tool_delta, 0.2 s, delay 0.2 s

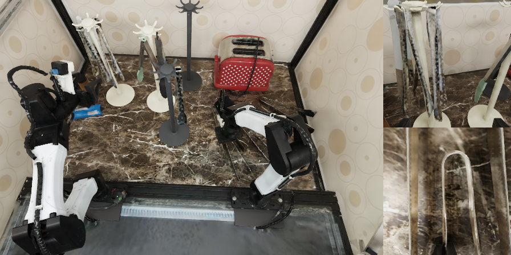R 164 845 399, -1 100 5, 97 0 23, 3. L -332 540 472, 29 14 95, 96 -1 -29, 72. Camera 862, 2 88 48, 100 -2 0

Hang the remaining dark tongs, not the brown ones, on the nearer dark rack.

R500500477500499500497 L500500500500500500499
